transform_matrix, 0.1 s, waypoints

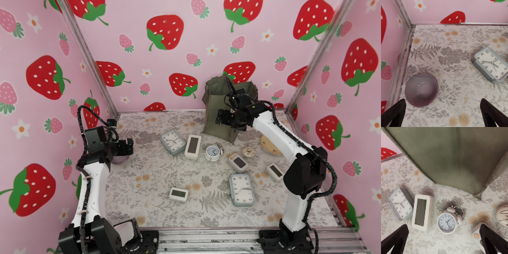R 448 -102 229, 53 21 -82, -10 -95 -31, 95. L 338 377 228, 76 0 -65, 0 -100 0, 95. Camera -135 56 886, 65 2 -76, 0 -100 -2
right matrix: 0.840 -0.096 0.534 0.448 -0.244 -0.946 0.214 -0.102 0.484 -0.310 -0.818 0.229; gripper: 0.095
left matrix: 0.653 0.001 0.757 0.338 0.002 -1.000 -0.001 0.377 0.757 0.002 -0.653 0.228; gripper: 0.095

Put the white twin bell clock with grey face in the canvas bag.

right matrix: 0.856 -0.289 0.429 0.431 -0.372 -0.920 0.122 -0.090 0.360 -0.264 -0.895 0.190
left matrix: 0.648 0.001 0.761 0.339 0.004 -1.000 -0.002 0.377 0.761 0.005 -0.648 0.229
